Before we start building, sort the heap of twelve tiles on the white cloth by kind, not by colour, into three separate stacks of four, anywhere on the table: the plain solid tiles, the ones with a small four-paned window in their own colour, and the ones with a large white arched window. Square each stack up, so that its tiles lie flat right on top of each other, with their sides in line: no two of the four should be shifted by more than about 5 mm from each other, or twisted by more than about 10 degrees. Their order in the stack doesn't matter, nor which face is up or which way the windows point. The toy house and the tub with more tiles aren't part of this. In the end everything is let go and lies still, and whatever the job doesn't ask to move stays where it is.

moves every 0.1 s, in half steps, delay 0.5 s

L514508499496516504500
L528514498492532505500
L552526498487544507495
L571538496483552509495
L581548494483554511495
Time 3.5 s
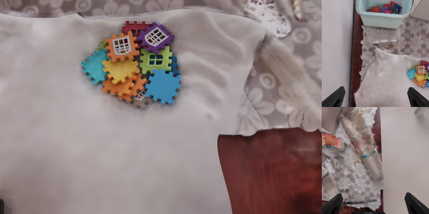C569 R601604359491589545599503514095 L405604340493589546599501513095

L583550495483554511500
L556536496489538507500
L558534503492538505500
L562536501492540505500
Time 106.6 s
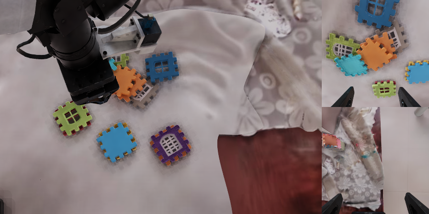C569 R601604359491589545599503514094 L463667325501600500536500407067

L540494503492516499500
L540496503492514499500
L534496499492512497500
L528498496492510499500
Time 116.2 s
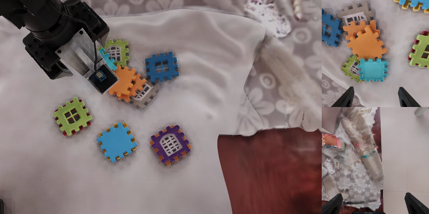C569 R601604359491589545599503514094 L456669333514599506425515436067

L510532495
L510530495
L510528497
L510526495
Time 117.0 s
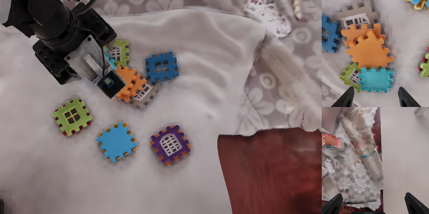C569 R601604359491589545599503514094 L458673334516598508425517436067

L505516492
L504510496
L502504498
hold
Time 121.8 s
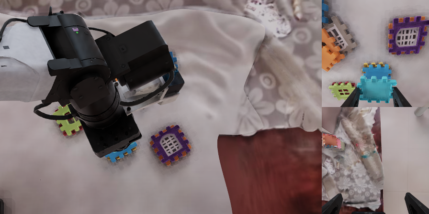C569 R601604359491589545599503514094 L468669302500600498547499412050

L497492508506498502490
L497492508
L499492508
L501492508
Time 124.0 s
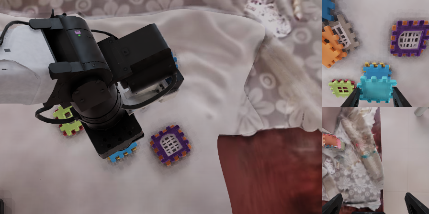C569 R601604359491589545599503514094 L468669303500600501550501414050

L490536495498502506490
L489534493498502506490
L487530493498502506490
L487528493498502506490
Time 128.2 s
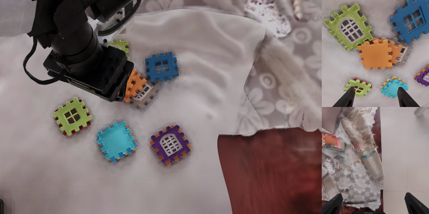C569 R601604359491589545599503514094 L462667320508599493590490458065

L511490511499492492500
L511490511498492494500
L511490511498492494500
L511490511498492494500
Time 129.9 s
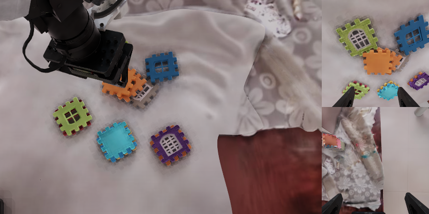C569 R601604359491589545599503514094 L463666324513599491593485467065

L506522504
L502520502
L500518498
L498522496
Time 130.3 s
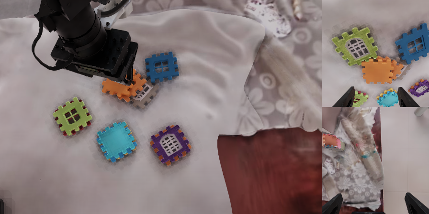C569 R601604359491589545599503514094 L465670326513599491593484468065

L497524492
L495526490
L493526487
L493520487
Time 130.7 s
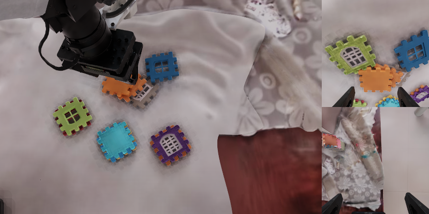C569 R601604359491589545599503514094 L466672328515599492593483468065

L491516485
L491514485
L491514485
L491512485
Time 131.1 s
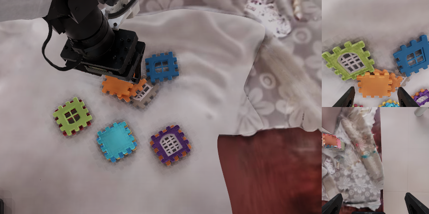C569 R601604359491589545599503514094 L467674329516598492593483468065

L493510487
L496506494
hold
hold
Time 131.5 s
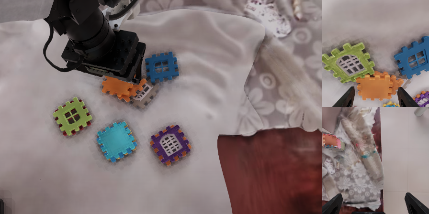C569 R601604359491589545599503514094 L467675328515598492593483468065

hold
L500498500
hold
hold
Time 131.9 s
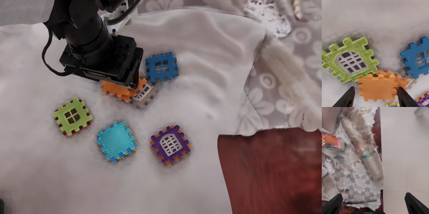C569 R601604359491589545599503514094 L466676327514599491593484468065

hold
L498498500498500500477
L500498500498500500477
L500498498500500500488
L500498498500500500492
L500498500500500500492
L500498502500500500492
L498488502
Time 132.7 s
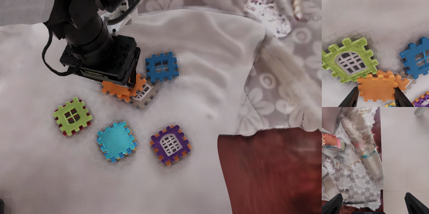C569 R601604359491589545599503514094 L466676327515598491593483468050

L498478504
L500456504
L504432506
L504430496506516498490
L501436482510530501490
L497452462512542505490
L498466450513550507490
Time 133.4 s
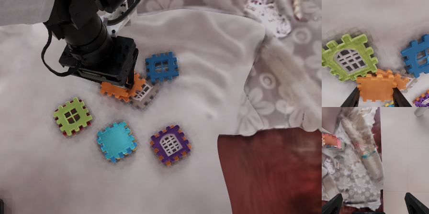C569 R601604359491589545599503514094 L465675326513599489594484468050

L496478446515554507490
L491488443517554509490
L486494445517554509490
L488494449517552509490
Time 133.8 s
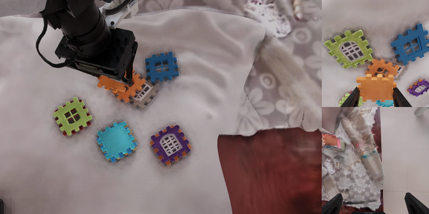C569 R601604359491589545599503514094 L466669324512599489591484461050

L490490471516538505490
L494490479516534503490
L493492481514532503490
L494494479514530503490
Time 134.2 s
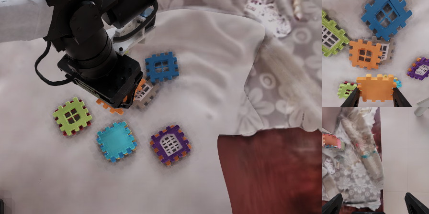C569 R601604359491589545599503514094 L467667314505599491577490437050

L497492482512526501490
L497492488512520501490
L497490492512518499490
L499490492510516499490
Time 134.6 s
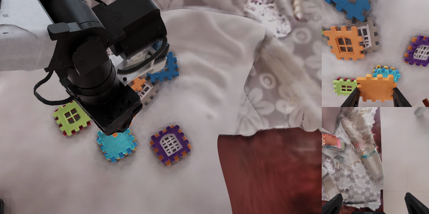C569 R601604359491589545599503514094 L466668308500600494565495424050

L499490490510516499490
L501492492510516499490
L499492492510514499490
L498490498510510497490
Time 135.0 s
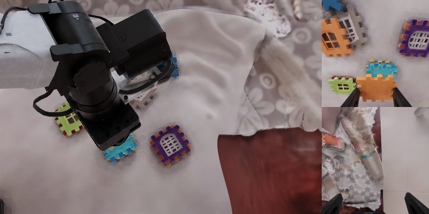C569 R601604359491589545599503514094 L466669304497600495557498418050

L500488504508506497490
L501488508508504495490
L501488508508504497490
L501488508508504497490
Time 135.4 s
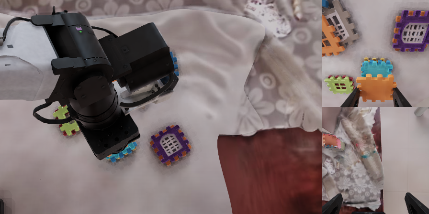C569 R601604359491589545599503514094 L466669301496600497552499414050

L501488508508504497490
L502490506506504496490
L500494504
hold
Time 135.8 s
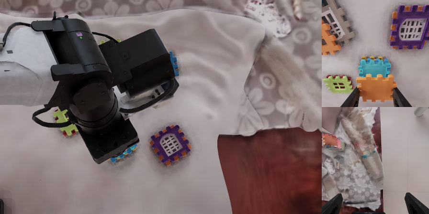C569 R601604359491589545599503514094 L466669300496600497551500414050

hold
hold
hold
hold
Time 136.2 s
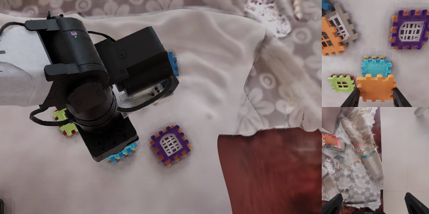C569 R601604359491589545599503514094 L466667301497600500550502413050

L502508500498498498490
L504516502
L504524502496498496490
L506526504496496496490
L506526502496496496490
L506524502496498498490
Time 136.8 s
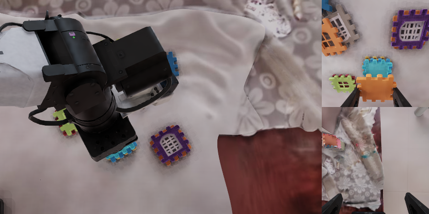C569 R601604359491589545599503514094 L466668301497600501549502413050

L504526502
L502526502
L500528500494496502490
L498528500494496502490
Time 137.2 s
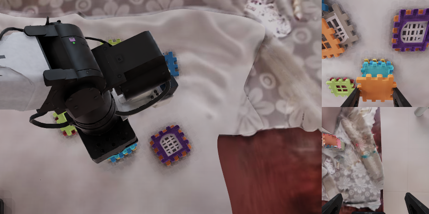C569 R601604359491589545599503514094 L466670302499600502549502413050

L498524500494496502490
L498520500494496502490
L500516500494496502490
L498516500494496502490
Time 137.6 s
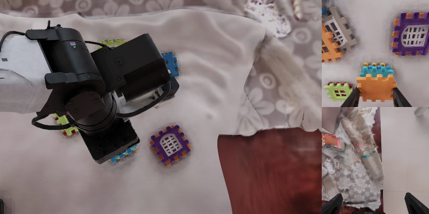C569 R601604359491589545599503514094 L467672302500600502549502413050

L498516500494496504490
L498512498494498502490
L498506498
hold
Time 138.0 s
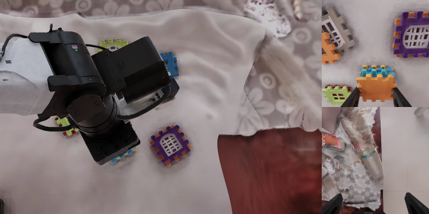C569 R601604359491589545599503514094 L467673302501600502549502413050

hold
hold
hold
L500500500500500500514
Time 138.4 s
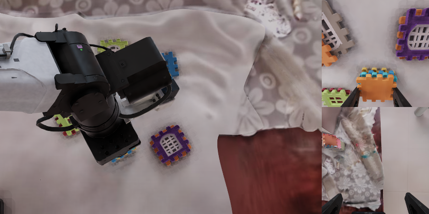C569 R601604359491589545599503514094 L466675302499600500550500413050

L500498500500500500508
L500498500500500500505
hold
L500488500
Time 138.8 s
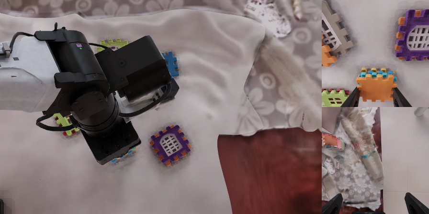C569 R601604359491589545599503514094 L467675302500600499550500413050

L500478500
L500456502502500500508
L504432502502500500508
L507428517504484496505
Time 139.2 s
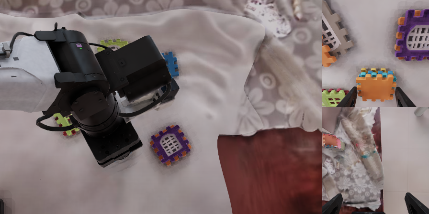C569 R601604359491589545599503514094 L467675302500600499550499413058

L506434529504468494500
L495456542504452496500
L492470552502444498500
L495478558504442496500
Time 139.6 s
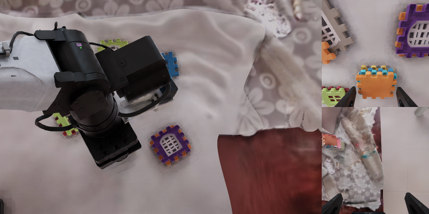C569 R601604359491589545599503514094 L466673301498600498550499413066

L501484562504442496500
L501492562504442496500
L501498562502440498500
L501498562504440496500
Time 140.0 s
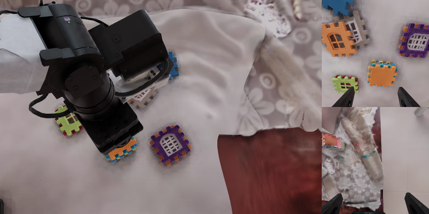C569 R601604359491589545599503514094 L466666307500600499564499423066

L505496565504440496500
L505496565504440496500
L507498567504442494500
L506496549504456496500
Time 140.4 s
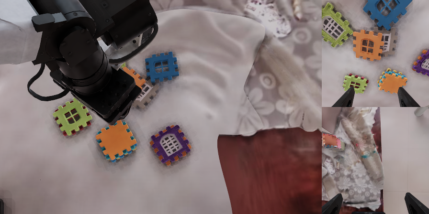C569 R601604359491589545599503514094 L464666316502600501583499444066

L507496543506460496500
L509496541506464496500
L509496543506464496500
L507496541506470498500
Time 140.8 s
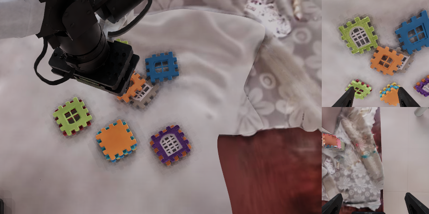C569 R601604359491589545599503514094 L463667325502600501595498470066

L507496537506476498500
L505496533506480498500
L505496533506482498500
L503496532506482500500
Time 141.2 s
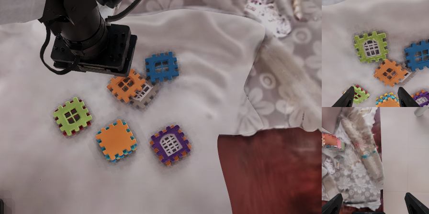C569 R601604359491589545599503514094 L463667330503600502599497487066

L505494535506482500500
L506494531506484500500
L504494524504488500500
L501494518504492500500
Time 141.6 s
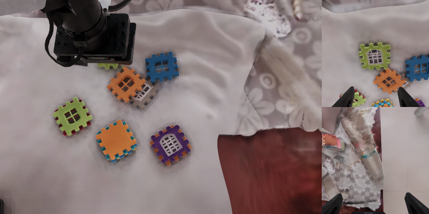C569 R601604359491589545599503514094 L462668333504600503600497496066

L503494514504494500500
L503494512504494502500
L503494512504496500500
L501496510
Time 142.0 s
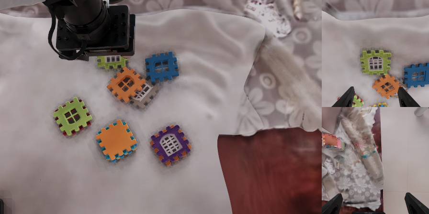C569 R601604359491589545599503514094 L463668335504600503600496501066

L498498506
L498498504
L500498504
hold
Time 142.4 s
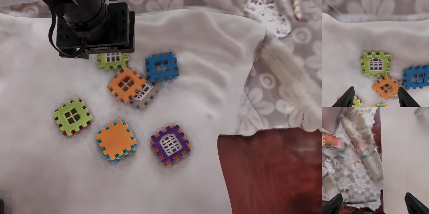C569 R601604359491589545599503514094 L463667336505600504600495503066

hold
hold
hold
L497512508500498502500
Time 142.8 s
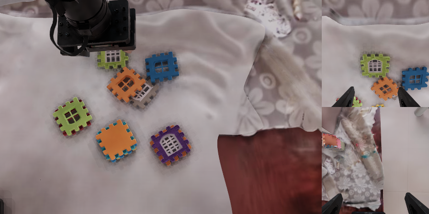C569 R601604359491589545599503514094 L463667337504600505600496504066

L495524518502498502500
L495522518
L499522518
L503522516
L503524514504500498500
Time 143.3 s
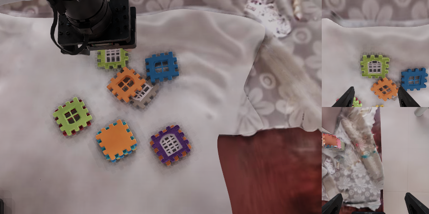C569 R601604359491589545599503514094 L463667337504600506600496504066

L501522510
L500522506
L498524502
L496528500
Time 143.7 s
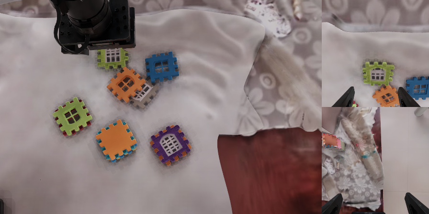C569 R601604359491589545599503514094 L462671340502600505600498506066

L494526498
L496524498
L496522498
L494520496
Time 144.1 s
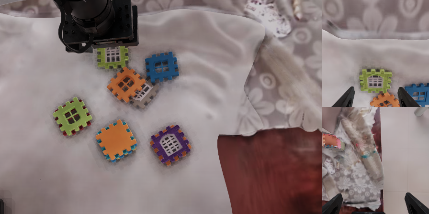C569 R601604359491589545599503514094 L463673342503600507600496506066

L494518494
L493514493
L494512496
L494512494
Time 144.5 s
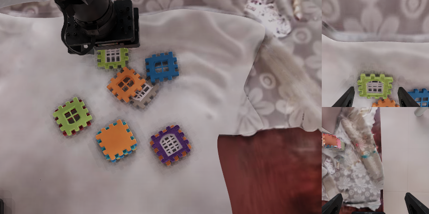C569 R601604359491589545599503514094 L463675342503600507600496506066

L494512494
L494510496
L496506498
hold
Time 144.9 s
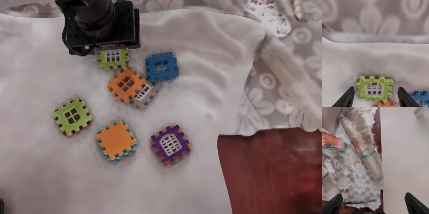C569 R601604359491589545599503514094 L463675342503600507600496506066

hold
hold
hold
L500500500500502500476
